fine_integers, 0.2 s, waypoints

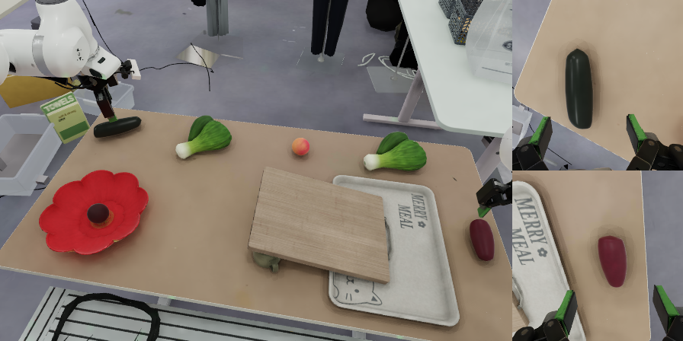R 493 -547 111, 0 0 -100, -7 -100 0, 81. L 714 478 106, 13 2 -99, -85 -52 -12, 81. Camera -1 -71 744, 65 10 -75, 16 -99 0
49326,-54690,11051,-31381,1131,20,8088,71410,47821,10609,-26661,14940,-1565,8120

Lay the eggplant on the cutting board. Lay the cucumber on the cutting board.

49300,-54705,11087,-31340,905,-53,8120,71616,48387,10549,-26461,15441,-1471,8120
